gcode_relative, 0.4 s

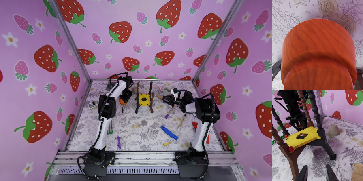R 424 -178 118, 34 94 -8, 90 -35 -25, 27. L 441 144 70, -1 -1 -100, 83 -56 0, 42. Camera -124 55 882, 64 0 -77, 0 -100 -1

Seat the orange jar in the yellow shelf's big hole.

T1 G91 G1 X0.0 Y0.0 Z0.0 A0.0 B0.0 C0.0 S27.4
T2 G91 G1 X-0.3 Y-1.3 Z2.0 A-0.3 B-0.4 C-0.6 S0.0
